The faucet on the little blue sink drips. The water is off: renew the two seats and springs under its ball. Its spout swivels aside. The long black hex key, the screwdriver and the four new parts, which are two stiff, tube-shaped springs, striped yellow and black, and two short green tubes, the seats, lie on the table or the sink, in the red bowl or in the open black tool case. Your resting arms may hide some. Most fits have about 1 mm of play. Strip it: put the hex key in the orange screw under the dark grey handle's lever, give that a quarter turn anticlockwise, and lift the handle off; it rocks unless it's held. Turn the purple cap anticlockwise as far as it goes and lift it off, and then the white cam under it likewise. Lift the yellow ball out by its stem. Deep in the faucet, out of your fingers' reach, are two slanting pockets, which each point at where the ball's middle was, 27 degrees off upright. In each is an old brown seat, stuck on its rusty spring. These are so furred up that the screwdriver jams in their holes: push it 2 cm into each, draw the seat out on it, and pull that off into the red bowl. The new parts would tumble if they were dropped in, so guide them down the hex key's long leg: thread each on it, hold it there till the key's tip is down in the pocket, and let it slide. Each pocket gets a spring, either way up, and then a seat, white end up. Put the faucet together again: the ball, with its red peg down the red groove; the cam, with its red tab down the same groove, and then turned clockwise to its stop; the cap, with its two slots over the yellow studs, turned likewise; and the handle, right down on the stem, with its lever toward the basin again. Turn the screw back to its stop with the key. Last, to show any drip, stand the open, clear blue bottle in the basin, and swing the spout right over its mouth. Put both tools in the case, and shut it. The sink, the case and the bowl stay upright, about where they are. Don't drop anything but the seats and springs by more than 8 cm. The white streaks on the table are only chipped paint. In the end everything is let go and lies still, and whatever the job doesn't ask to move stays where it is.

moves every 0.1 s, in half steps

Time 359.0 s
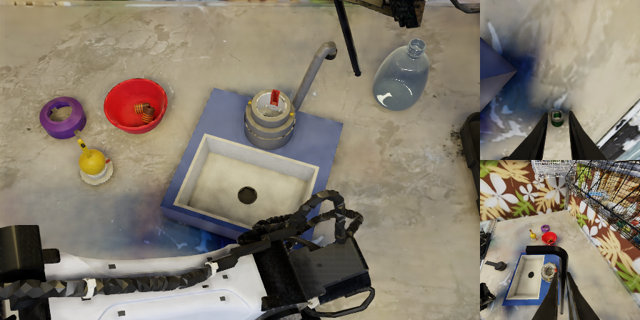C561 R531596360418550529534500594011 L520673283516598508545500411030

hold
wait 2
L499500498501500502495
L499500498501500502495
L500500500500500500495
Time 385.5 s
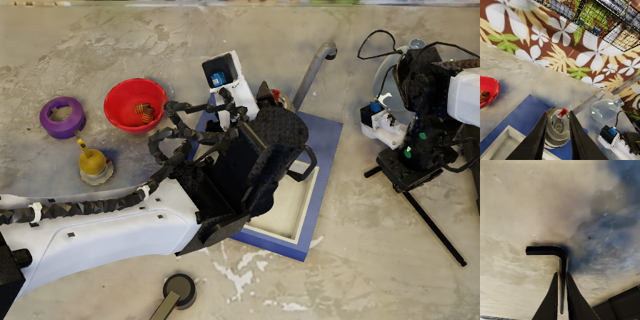C561 R570673331507599490587499549013 L507632350505526596593464505031

R500498500500500500521 L443512481483486505500
R501498502500500500517 L422516474477480508500
R499498504 L400518468474476509500
R500498506 L388528465470474512500
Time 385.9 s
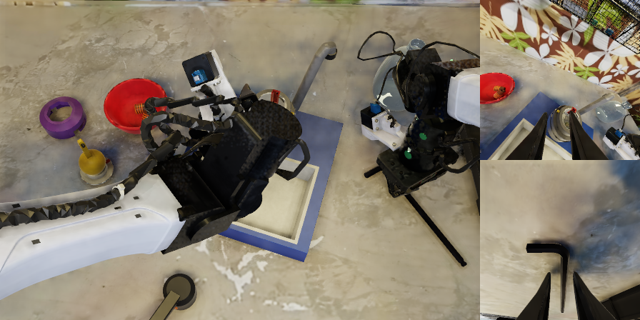C561 R570673330507599489587499549031 L499631347498534594593465515031

R500498508 L390538462469474515500
R498468509 L389542460467474517500
R497438511 L388542456466474518500
R496418509 L388540456467474517500
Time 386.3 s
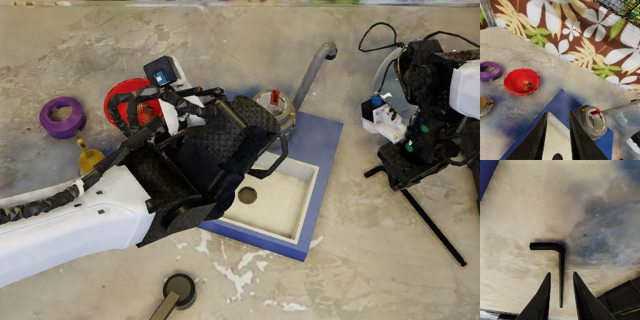C561 R570668333507599490587499549031 L486634343486546588591472530031

R496434501 L386536455467474517500
R499458490 L385536453466474518500
R500478485 L389536452465476516500
R499486488 L391536449465476516500
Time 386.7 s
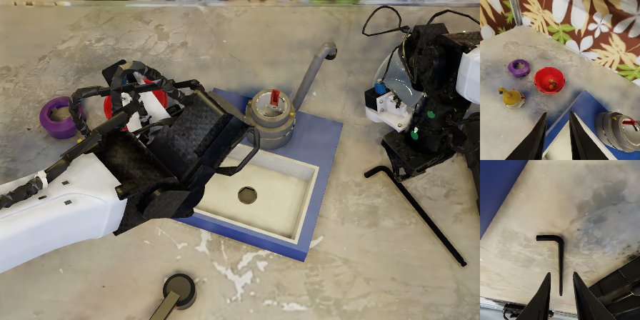C561 R570663333507599489587500549031 L472637339472555578588481544031

R498486494 L396534448464478514500
R497486497 L403530448466480513500
R498488499 L423526455472484512500
R498492501 L434528462476488511500
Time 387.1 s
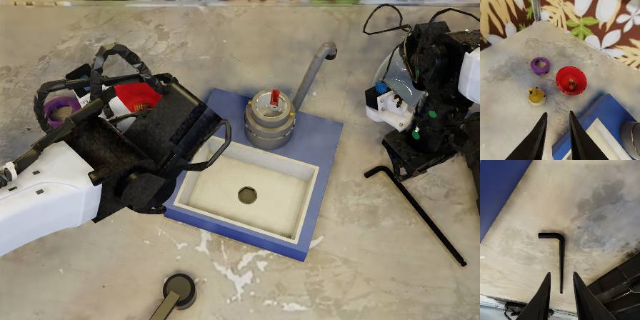C561 R570662332507599490587499549031 L460639335463563568583490554031

L441530468480490510500
L443530474482490509500
L450526477483492507500
L456522477485494506500
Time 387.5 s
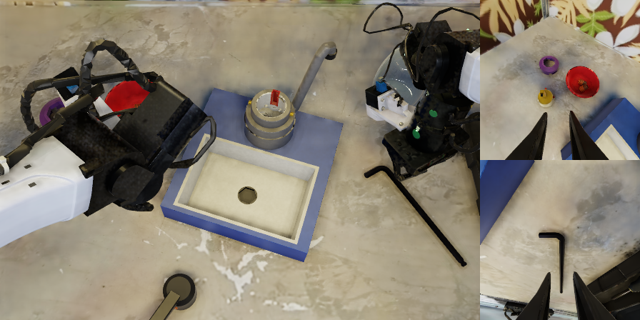C561 R569661332507599490587499549031 L455642334459566563581494558031

L461520478485496506500
L463518477486496508500
L464518477486496508500
L464518477486498508500
